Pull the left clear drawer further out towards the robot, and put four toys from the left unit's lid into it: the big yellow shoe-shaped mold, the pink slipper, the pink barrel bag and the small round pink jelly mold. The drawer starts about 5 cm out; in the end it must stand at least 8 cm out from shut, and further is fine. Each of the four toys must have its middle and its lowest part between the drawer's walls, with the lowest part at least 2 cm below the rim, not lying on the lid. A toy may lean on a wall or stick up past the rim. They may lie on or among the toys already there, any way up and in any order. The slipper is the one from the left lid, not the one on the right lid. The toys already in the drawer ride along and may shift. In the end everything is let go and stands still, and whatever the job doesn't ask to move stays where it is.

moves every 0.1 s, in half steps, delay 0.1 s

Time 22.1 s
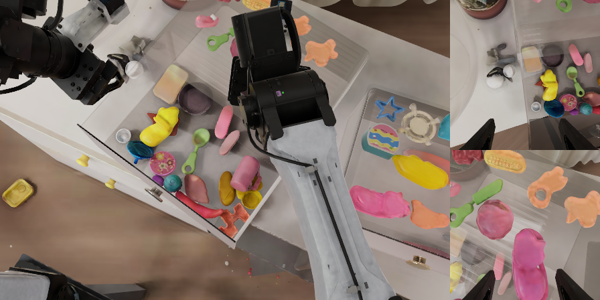C573 R514655329507584553599501486065 L452648330528590533574502432070

R507566506488500497500
R507558506490500496500
R506552504490500496500
R506552504490500496500
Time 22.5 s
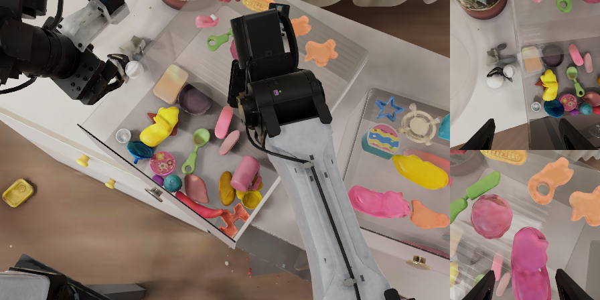C573 R514658329507586551599500486065 L452648330528590533574502432070

R508552503490500496500
R508550503490500498500
R506542504492500497460
R505526502495500498460
R506522498495500498460
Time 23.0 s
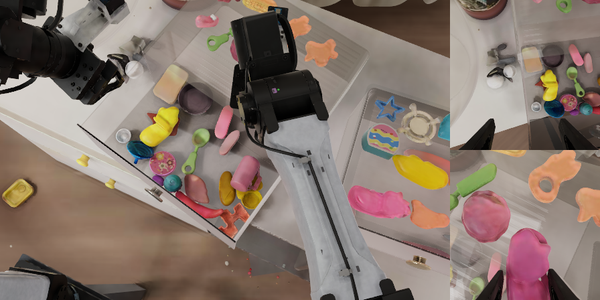C573 R514661330507586550599500486048 L452648330528590533574502432070

R507522495492502497460
R505522496493502499460
R507522495493502499460
R505494491499502498490
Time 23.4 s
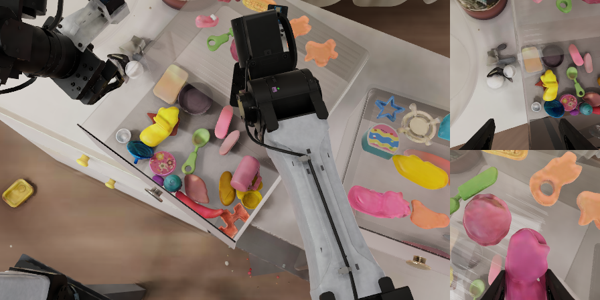C573 R514661330507586551599500486042 L452648330528590533574502432070

R505466491504502500490
R497448484507500501490
R491430478510498502490
R476422464510494502490
R463412453512490502490
R466412460512492503490
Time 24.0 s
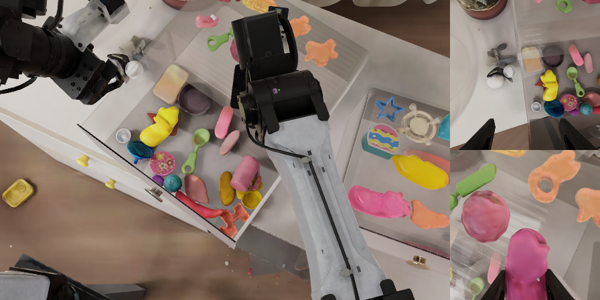C573 R514661329507587550599499487042 L452648330528590533574502432070

R468414475515494505490
R479420487517496504490
R489428489515498505490
R490428491515498505490
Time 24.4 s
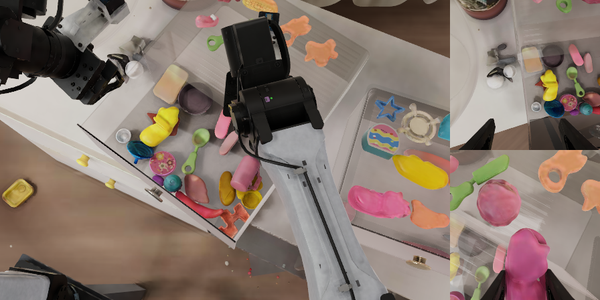C573 R512659326506587549599499489042 L452648330528590533574502432070

R489424494515498505490
R489426494515498505490
R490442496512498503490
R493462499510500502490
